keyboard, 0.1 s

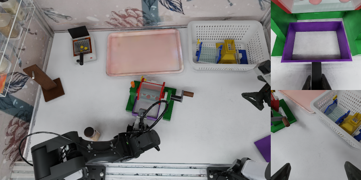R 371 698 304, -49 71 51, 72 1 69, 94. L -41 876 220, 16 69 71, 97 3 -25, 16. Camera 905, -8 91 40, 100 8 0

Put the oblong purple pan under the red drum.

L> d1 w3 x16
